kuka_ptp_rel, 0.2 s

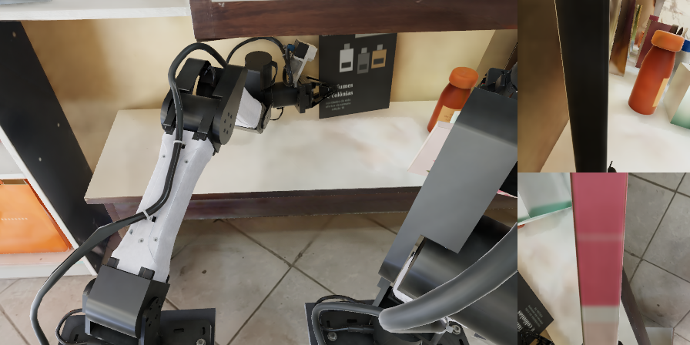R joints -40 62 67 -73 -7 74, 188 -310 216, 37 -14 -92, -84 36 -40, 11. L joints -21 158 107 53 62 -16, 526 -183 83, 12 -99 2, -96 -11 24, 7. Camera -176 14 550, 69 -3 -72, -5 -100 -1

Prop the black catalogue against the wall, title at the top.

R: GRIP(0.0)
L: PTP_REL {A1 0.05, A2 0.12, A3 0.10, A4 -0.10, A5 0.23, A6 -0.05}
L: GRIP(0.0)
